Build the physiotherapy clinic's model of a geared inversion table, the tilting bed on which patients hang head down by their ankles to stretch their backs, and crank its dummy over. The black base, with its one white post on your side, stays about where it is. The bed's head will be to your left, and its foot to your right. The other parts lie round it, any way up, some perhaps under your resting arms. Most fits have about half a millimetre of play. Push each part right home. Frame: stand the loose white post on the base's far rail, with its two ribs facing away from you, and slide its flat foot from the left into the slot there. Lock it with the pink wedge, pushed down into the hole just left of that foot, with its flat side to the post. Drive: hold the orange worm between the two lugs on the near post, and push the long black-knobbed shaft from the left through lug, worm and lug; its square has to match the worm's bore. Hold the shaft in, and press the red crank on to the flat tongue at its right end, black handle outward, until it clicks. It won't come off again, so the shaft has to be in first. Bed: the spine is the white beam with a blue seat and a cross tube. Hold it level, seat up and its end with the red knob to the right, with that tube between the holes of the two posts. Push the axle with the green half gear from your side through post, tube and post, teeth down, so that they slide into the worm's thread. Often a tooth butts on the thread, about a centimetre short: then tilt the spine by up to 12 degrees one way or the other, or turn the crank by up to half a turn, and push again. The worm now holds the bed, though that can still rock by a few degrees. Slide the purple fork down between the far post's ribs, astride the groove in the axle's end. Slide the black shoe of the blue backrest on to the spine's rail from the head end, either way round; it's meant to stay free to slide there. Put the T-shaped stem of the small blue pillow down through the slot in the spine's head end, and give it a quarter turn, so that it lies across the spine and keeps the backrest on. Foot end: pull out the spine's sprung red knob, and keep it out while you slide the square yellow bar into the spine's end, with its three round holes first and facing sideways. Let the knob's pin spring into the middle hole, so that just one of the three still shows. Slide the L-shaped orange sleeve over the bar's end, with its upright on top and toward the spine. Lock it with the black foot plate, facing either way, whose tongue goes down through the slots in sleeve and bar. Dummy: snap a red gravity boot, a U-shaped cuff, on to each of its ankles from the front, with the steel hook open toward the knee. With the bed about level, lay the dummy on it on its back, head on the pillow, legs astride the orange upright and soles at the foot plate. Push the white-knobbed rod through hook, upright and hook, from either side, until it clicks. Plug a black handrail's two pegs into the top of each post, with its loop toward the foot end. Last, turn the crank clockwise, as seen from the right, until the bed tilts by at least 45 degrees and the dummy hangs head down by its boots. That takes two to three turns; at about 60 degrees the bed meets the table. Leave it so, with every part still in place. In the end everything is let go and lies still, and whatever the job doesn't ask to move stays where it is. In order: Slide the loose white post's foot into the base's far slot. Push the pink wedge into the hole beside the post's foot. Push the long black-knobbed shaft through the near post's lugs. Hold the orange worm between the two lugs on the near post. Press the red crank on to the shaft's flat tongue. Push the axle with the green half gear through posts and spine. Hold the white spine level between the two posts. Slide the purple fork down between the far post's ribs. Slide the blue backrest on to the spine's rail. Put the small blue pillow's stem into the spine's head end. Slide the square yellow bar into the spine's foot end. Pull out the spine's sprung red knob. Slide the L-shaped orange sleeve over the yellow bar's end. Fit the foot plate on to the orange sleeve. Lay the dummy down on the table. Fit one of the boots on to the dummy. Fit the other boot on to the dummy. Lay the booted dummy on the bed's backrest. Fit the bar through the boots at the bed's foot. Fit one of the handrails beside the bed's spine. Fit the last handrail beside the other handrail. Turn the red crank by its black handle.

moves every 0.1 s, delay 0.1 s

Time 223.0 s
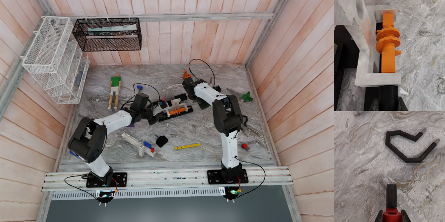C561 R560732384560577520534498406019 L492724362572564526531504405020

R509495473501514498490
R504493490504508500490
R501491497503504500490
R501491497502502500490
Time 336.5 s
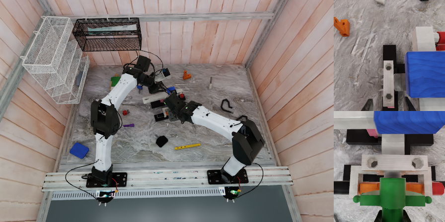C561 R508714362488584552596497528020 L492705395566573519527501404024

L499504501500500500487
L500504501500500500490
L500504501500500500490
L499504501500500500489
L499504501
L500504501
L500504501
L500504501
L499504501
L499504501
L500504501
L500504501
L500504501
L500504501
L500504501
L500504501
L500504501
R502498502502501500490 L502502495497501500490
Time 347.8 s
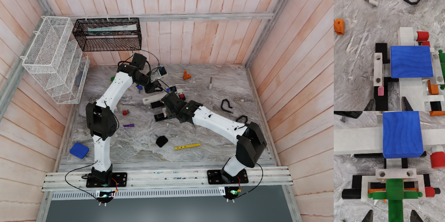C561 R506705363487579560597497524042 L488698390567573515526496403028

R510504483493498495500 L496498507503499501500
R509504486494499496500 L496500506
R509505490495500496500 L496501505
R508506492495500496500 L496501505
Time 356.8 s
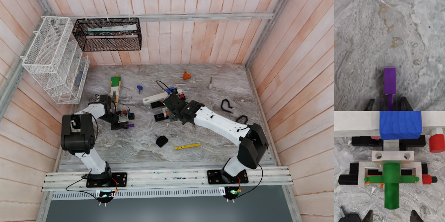C561 R509705358489583555596496526042 L438742355548587505508502400028

L502500498499500499472
L502500498499500499489
L502500498
L502500498
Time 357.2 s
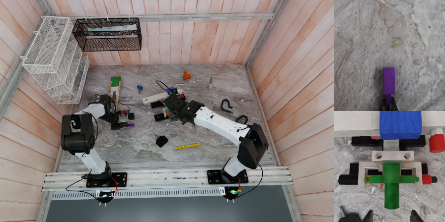C561 R509705358489583555596496526042 L438742355548587505508502400004

L502500498
L501500498
hold
L501500498
L502500498
L502500498
L502500498
L501500498
L501500498
L501500498
L502500498
L502500498
L502500498
hold
R495493505501501505500 L498490499
R490485511502502510500 L495480500
R482472516504501516500 L495467505502499498498
R474460520506501521500 L494456509504498497498
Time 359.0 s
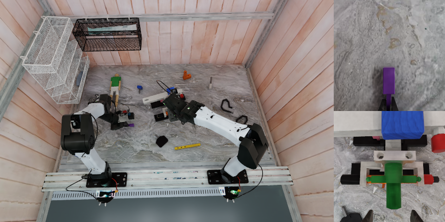C561 R507705358487583554596498526042 L438740355549587504508500400004

R465451527508501525500 L506457528509495492497
R459449531508500528500 L519463546512492487498
R455446535509499529500 L526463556515490482498
R453448537509498529500 L528459561517490479497
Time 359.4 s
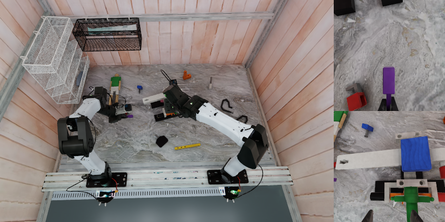C561 R499691364469574560595518526042 L439728364554582516513510401004

R452451540509496528500 L529452561517492476497
R451453541509495528500 L529446560518494475497
R454454541510495526500 L529439555518497474497
R455455539510495525500 L529435550518499474497
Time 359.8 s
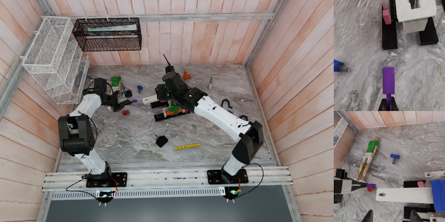C561 R487676375450558565586540530042 L446715380568566533525521406004

R460461536510495522500 L530431543517503474497
R464465534509495520500 L529428538517506474498
R471472530508495517500 L528428529516509475497
R475476526508496514500 L526429521515511476497
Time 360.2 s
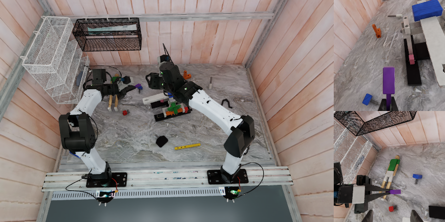C561 R476666384438542566576553537042 L453696392582541540530529409004

R484484515505498509500 L523436513513512480497
R491490506503499504500 L521441508512512483497
R495494503 L517451504510512487497
R496495504 L515460501509511489497
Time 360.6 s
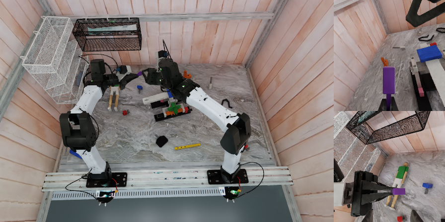C561 R473662387434536566572557540042 L459678396592520535527534410004

R497495505 L508475500505507493497
R497495505 L503486498502503497497
R497495505 L501493500
R497495505 L500494502
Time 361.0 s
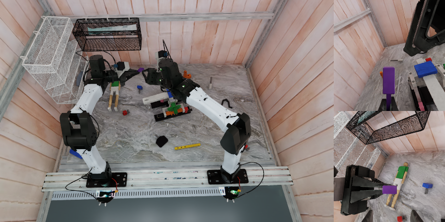C561 R473662387434536566572558540042 L462671395595512528523534409004

R496496504 L500494503
R496499503 L500493503503499500497
R496503503 L500493503503499500497
R497505503 L500493504503499500498
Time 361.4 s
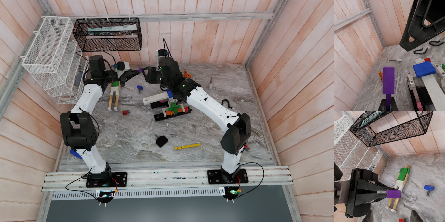C561 R473660387434534567571558541042 L462671394595513528522533408004

R497505503 L500493504503499500497
R497505503 L500493504503499500497
R496504503 L500493504504499500497
R496505503 L500493504504499500497
R497504503 L500494504504499500497
R498503502 L500494504504499500497
R498502502 L500494504503499500497
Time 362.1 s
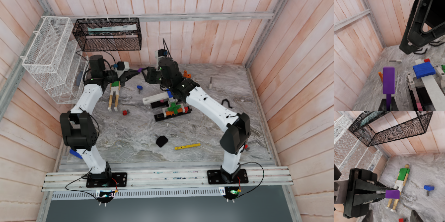C561 R472661388434534567571558540042 L462671394595512528522533408004

R498502501 L500495504503499500497
R498502501 L500495504503499500497
R497502501 L500495503504499500497
R498502501 L500495503504499501497
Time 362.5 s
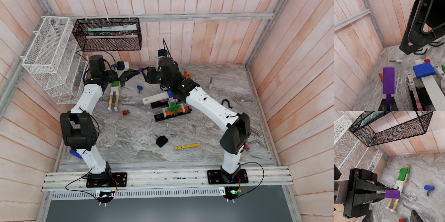C561 R472660388434534567571558540042 L462671394595512528523533408004

R498502502 L500495503504499501497
R498502502 L500496503503499501497
R498502501 L500496503503499500497
R498502501 L500496503503499500497
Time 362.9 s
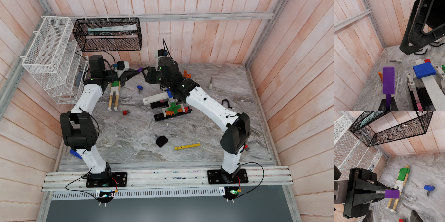C561 R472660388434534567571558540042 L462671394595512528523533408004

R498502501 L500496503504499501497
R498502501 L500496503503499501497
R498502501 L500496503503499501497
R494508506499500500500 L500496503503499501497
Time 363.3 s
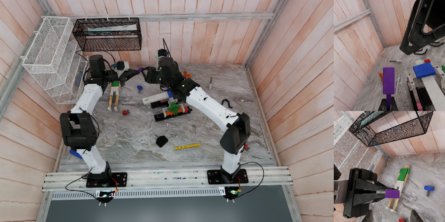C561 R472660388434534567571558541042 L462671395595512528523533408004

R490513511 L500496503504499501497
R487514512498501500500 L500497503504499500497
R487512511 L500496503504499500497
R488506509499501502500 L500497503504499501497
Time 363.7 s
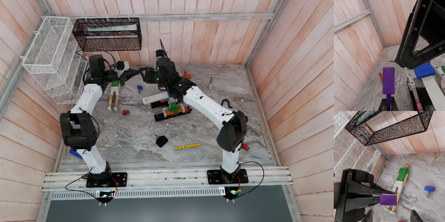C561 R469664391434535567571558540042 L462670395595512528523533408004

R490502509500502503500 L500498503
R490502510500502503500 L500498503
R489503510500502502500 L500498503
R492503507 L500498503
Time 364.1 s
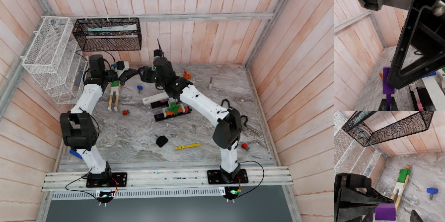C561 R466666394434535567570560539042 L462670395595512528523534409004

R495502504 L500497503
R498500501 L500497503
R499498500 L500498503
R501494499 L500498503
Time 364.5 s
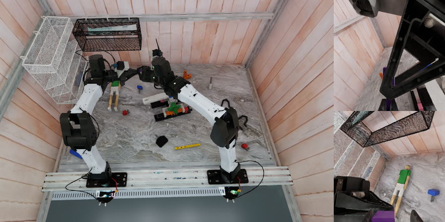C561 R465667395434535567570560538042 L462670395595512528522534409004

R503490498501501501500 L500498503
R503490498 L500498503
R503492498 L500498503
R503492498 L500498503
R503492498 L500498503
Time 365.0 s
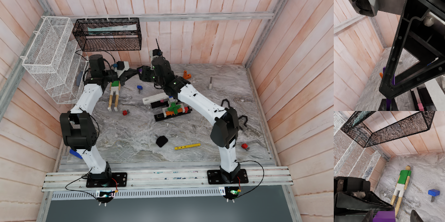C561 R465667395434534567570560538042 L462670395595512528522534409004

R503492498 L500499502
R503492498
R503492498
R503492498
R502493498
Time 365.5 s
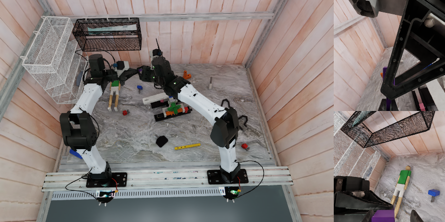C561 R465667395434534567570560538042 L462670395595512528523535409004

R502494497
R502494497
R502495497
R501495497
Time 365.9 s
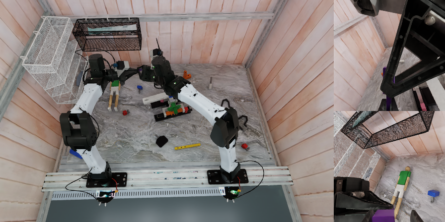C561 R465666395435534568570560538042 L462670395595512529523536410004

R501495497
R501495497
R501495497
R501495497
R501495497
R501496498
R500498498
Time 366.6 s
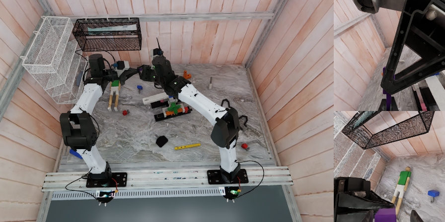C561 R466665395435534568570560538042 L462670395595512529523536410004

hold
R499502499
R499502499
R499502499
R499502499
R499502499
R499502499
R499502499
R499502500
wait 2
R499502501
R497503501499500499500
R497502501
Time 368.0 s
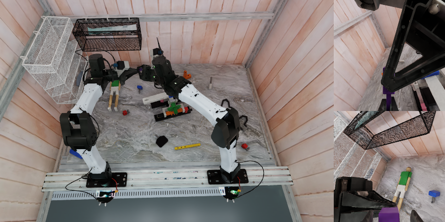C561 R466665394434533568570560538042 L462670395595512529523536410004

R497502501
R498503502
R499505502499500499500
R499505502499500500460
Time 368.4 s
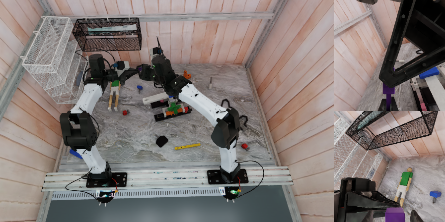C561 R466663394434533568570560538042 L462670395595512529523536410004

R499505502500500500460
R498504502500500500480
R497504501500499500481
R497504501500499501481
R497504501500499501481
R497504501
R497504501
R497504501
R497504501
R497503501
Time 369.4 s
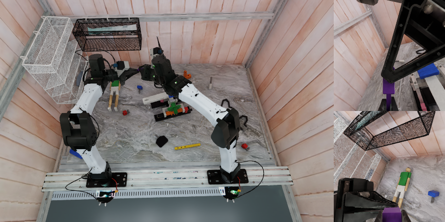C561 R466663394435534568571560537020 L462670395595512529523536410004

R498503501
R498502501
R498503501
R498502501
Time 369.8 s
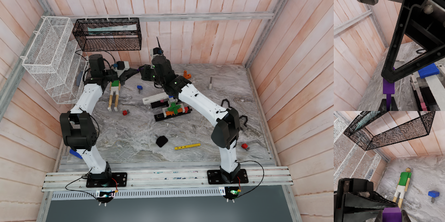C561 R466664394435533569571560538020 L462670395595512529523536410004

R498502501
R498502501
R498502501
R498502501
R498502501
R498502501
R498502501
R499501500 L500499500500500499518
R500501500 L500499500500500499518
L493496498500500500514
R502504501 L485494495
R503505501499501497490 L477490492
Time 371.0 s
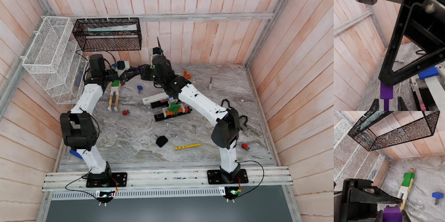C561 R465662394433531568568562539020 L462670395595512528523535409020

R504505501499501497490 L473484490
R504505501499502497490 L472480490503499501500
R504505501499502497490 L476479488504499501500
R504505501499501497490 L485483489504500500500
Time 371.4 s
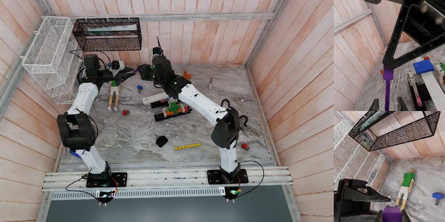C561 R465662394433531568568562539020 L456668394595513529523533409020

R504506501499501497490 L491489492503500500500
R503506501499501497490 L494492495
R504506501499502497490 L494494497
R504506501499502497490 L494494497
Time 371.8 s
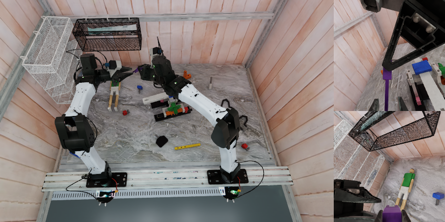C561 R465662394433531568568562539020 L454666392595512529523534409020

R504506501499501497490 L494494497
R504506501499501497490 L494493497
R504506501498501497490 L494493497
R504506501499502497490 L494493497
R504506501499502497490 L494493497
R504506501499502497490 L494493497
R504506500498501497490 L494493498
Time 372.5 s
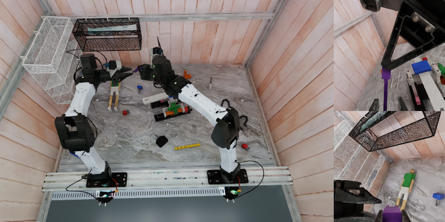C561 R465662394433530568568562540020 L454666392595512529523534409020

R504506501498501497490 L495495498
R504506500498501497490 L498497499
R504506500498501497490
R504506501498501497490
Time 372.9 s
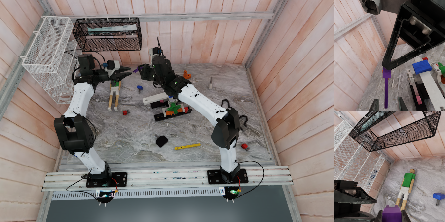C561 R465662394433531568568562539020 L453665391595512529523536410020

R504506501498501497490
R504506500498501497490
R504506501498501497490
R504506501498501497490
R504506501498501497490
R504506500498501497490
R504506500498501497490
R504506501499501497490
R504505501499501497490
R503505501499501497490
R503505501499501497490
R504505501499501497490
R517511500497503492490
R531516499495505486490
R546521494494506479490 L508509504496502500500
